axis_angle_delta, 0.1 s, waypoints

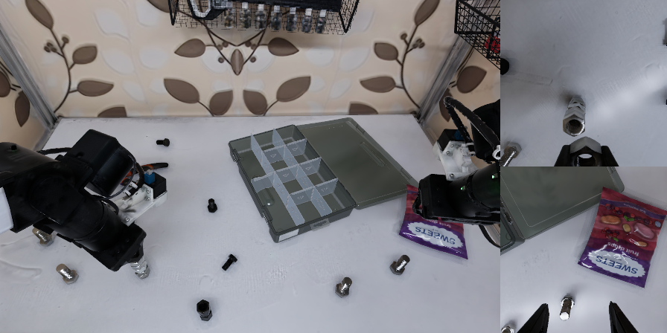R 296 -345 142, 40 -6 -91, -14 -99 0, 50. L 247 179 109, 16 -11 -98, -57 -82 0, 23. Camera 10 -13 571, 68 -2 -74, -3 -100 0

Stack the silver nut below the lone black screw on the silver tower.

right position: 0.0 0.0 0.0; rotation: -0.69 -0.72 -0.02 0.4; gripper: 4.9
left position: 0.1 0.6 0.4; rotation: -0.60 -0.52 -0.61 1.9; gripper: 1.1
